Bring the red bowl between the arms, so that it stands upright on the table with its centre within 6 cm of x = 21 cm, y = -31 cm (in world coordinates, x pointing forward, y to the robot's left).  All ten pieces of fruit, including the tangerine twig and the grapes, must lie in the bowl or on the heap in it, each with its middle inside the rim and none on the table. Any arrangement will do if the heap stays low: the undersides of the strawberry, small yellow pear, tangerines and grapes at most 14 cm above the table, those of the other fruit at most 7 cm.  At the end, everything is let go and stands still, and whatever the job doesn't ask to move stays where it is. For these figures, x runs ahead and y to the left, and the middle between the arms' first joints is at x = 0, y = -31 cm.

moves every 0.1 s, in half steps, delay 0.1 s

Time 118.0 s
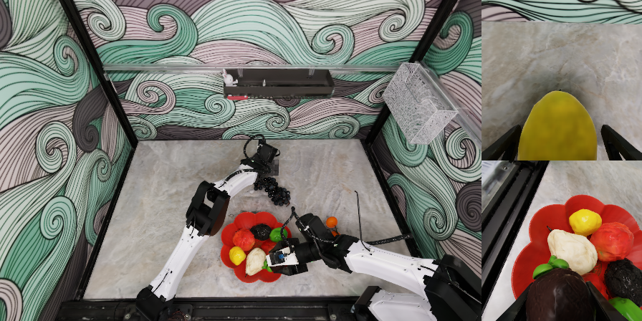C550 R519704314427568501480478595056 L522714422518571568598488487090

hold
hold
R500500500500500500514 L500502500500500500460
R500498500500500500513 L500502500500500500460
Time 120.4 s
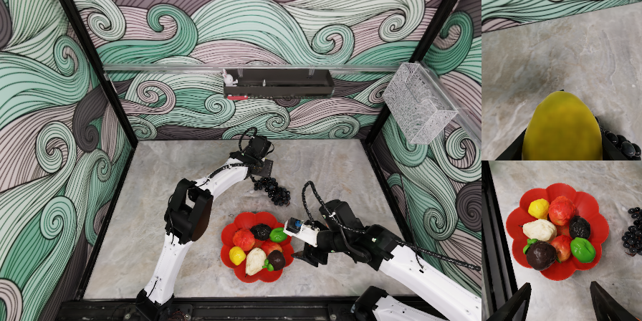C550 R536683320443578526535494594068 L517695405528577557593492465062

R554520517490532493500 L479440429500520500490
R559528515489534491500 L480438426500522500490
R562530514489536491500 L481440419500524500490
R553524513491532492500 L482454427497520501490
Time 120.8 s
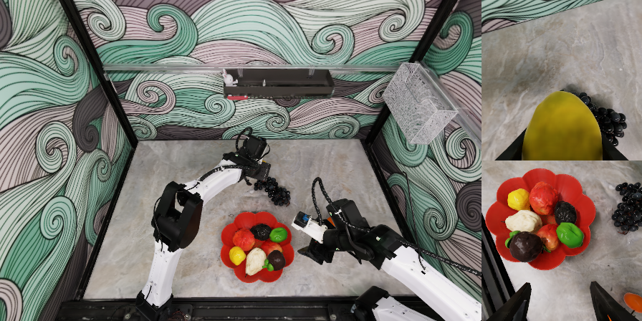C550 R543686323450581531550497587068 L514689396532578553590492457062

R557524514488534493500 L481454419497522501490
R561526516488538493500 L482454411497524501490
R555524515490532493500 L482464418497522501490
R558528512489534491500 L479462412497522501490
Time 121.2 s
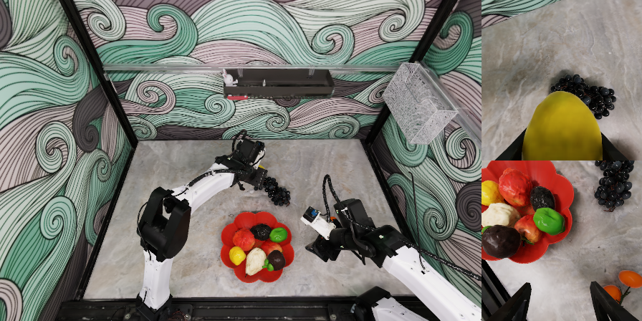C550 R552690326459584535565500576068 L510686387536580549586493449062

R563528517487536490500 L479462408497524501490
R555524513488532493500 L480472415495522502490
R560526513486534492500 L484472408495524502490
R562528514486536492500 L482476401495526502490
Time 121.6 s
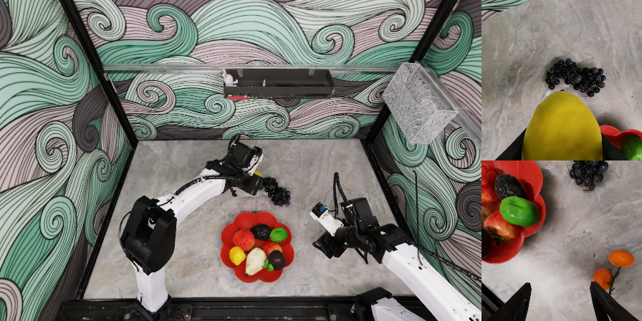C550 R560693329468587537577501564068 L506682378539580545581493442062

R554524511488532493500 L482486407494524504490
R558524512488532493500 L481488404494524504490
R557520514489532491500 L483490410495524502490
R556518516491532492500 L481496409494522504490
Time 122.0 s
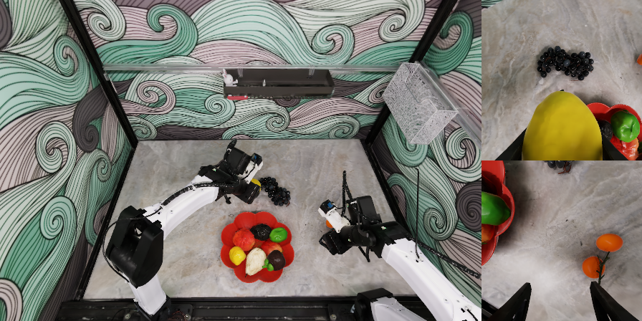C550 R568697331477590536587502550068 L504681367542582539575493434062

R548514515492528492500 L482498416495522502490
R541506516496524494500 L486498426496518500490
R537504516496520494500 L487502435496516500490
R532502516498518495500 L489500441496514500490
